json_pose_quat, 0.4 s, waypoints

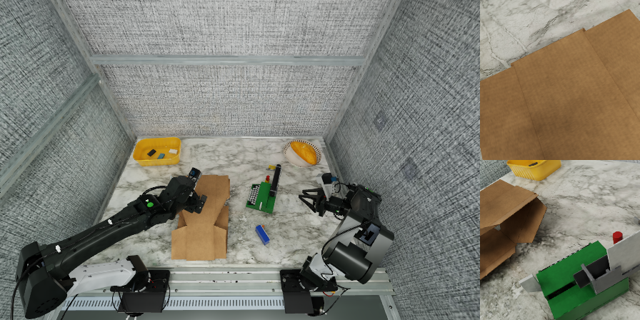R 259 -303 191, 54 78 -31, 73 -62 -28, 32. L 269 125 194, 71 -16 -69, -39 -90 -19, 93. Camera -125 -52 873, 63 -1 -78, 0 -100 0
{"right": {"position": [0.259, -0.303, 0.191], "rotation": [0.348, -0.765, -0.264, -0.474], "gripper": 0.032}, "left": {"position": [0.269, 0.125, 0.194], "rotation": [0.007, -0.891, 0.221, -0.397], "gripper": 0.093}}

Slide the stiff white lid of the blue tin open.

{"right": {"position": [0.253, -0.296, 0.201], "rotation": [0.373, -0.757, -0.246, -0.477]}, "left": {"position": [0.243, 0.075, 0.198], "rotation": [-0.022, -0.890, 0.275, -0.363]}}
